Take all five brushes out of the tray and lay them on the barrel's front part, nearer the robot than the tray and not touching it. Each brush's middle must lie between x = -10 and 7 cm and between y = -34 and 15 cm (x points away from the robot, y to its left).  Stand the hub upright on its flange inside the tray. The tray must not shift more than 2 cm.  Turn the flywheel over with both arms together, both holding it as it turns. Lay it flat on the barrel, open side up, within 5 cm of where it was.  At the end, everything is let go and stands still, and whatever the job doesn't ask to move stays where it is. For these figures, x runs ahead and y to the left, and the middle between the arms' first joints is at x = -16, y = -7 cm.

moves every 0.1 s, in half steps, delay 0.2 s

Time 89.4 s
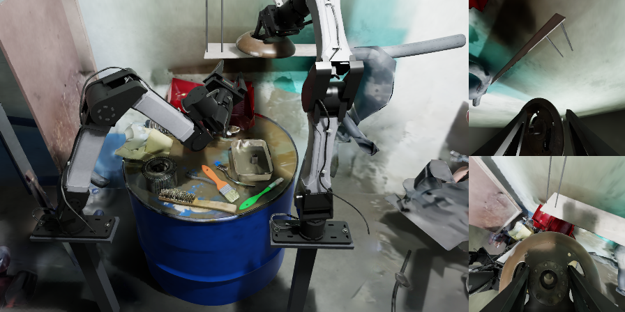C540 R517601492449570550580516558058 L496622491521464591420440495061

R503496527510504499490 L556488506508506485500
R503494516507502499490 L552484507508506482500
R502492511506502500490 L558482507510506481500
R500488508508502500490 L555490504508506485500
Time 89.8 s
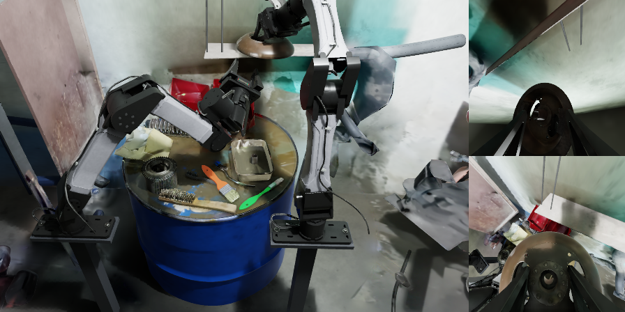C540 R518603497451570551580514558058 L506620492519459589414450495061

R500488508507500502490 L544494501505504490500
R500488508507500502490 L537492502505504490500
R501486507508500500490 L532492503506504489500
R498486507507500502490 L531492504506504489500
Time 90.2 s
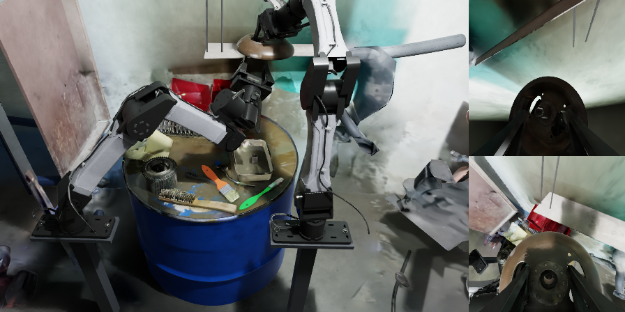C540 R518604497451570551581514557058 L512618493516454587409458495061

R498486507507500502490 L531496504508504490500
R498486507507500502490 L532496503506504492500
R498486507508500500490 L533496500506504492500
R498486507508500500490 L530498500506504495500
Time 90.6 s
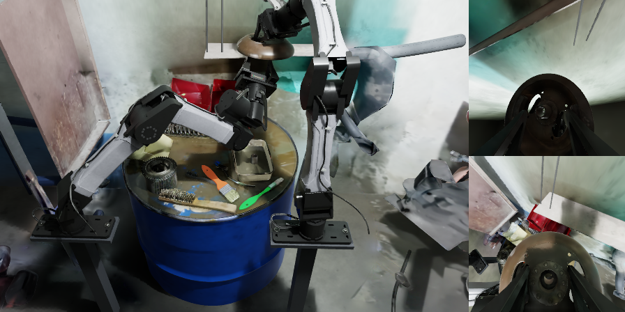C540 R518604497451570551581514557058 L515616493512450586406467493061

R500486506508500500490 L524502500
R501486507508500500490 L520506501503504503500
R501486507508500500490 L518506502503504506500
R498486507507500502490 L520506501503504506500
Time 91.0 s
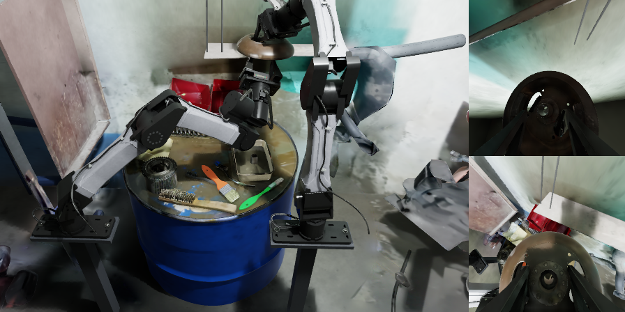C540 R518604497451570551581514557058 L516614493509448585404473493061

R498486507507500502490 L521506503501504507500
R498486507507500502490 L518504502501504507500
R498486507508500500490 L518504502501504507500
R498486507508500500490 L517502501501502507500
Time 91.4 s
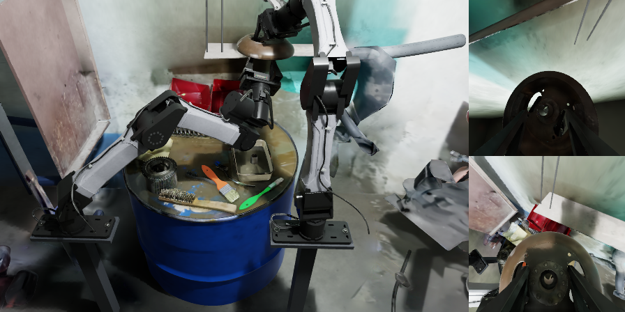C540 R518604497451570551581514557058 L516615493509448585404473493061

R500486508507500502490 L514502501501502507500
R501486507507500502490 L510502499503502506500
R500486508508500500490 L507500499
R498486507507500502490
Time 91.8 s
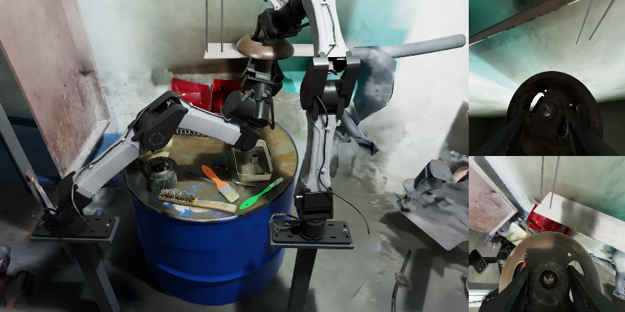C540 R518604497451570551581514557058 L518615494510448585404472494061

R498488507507500502490
R498488507507500502490
R498488507507500502490
R498488507507500502490
